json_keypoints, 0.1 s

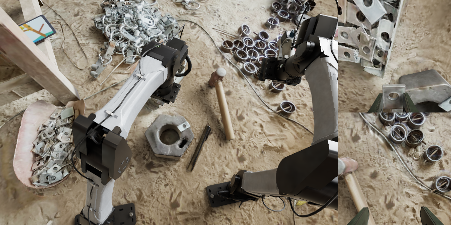R 330 -398 191, 42 -17 -89, -37 -93 0, 63. L 356 -33 113, 12 4 -99, -54 -84 -10, 26. Camera 45 4 682, 40 -8 -91, -19 -98 0
{"right": {"points": [279.7, -377.9, 297.5, 345.7, -359.8, 190.5, 314.7, -437.1, 190.8]}, "left": {"points": [341.7, -37.5, 232.6, 343.2, -52.4, 111.3, 368.2, -13.6, 115.7]}}

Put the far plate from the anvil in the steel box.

{"right": {"points": [279.9, -377.6, 297.3, 346.1, -359.4, 190.3, 314.6, -437.4, 190.6]}, "left": {"points": [366.0, -37.2, 252.0, 379.8, -53.6, 132.1, 405.6, -21.8, 137.8]}}
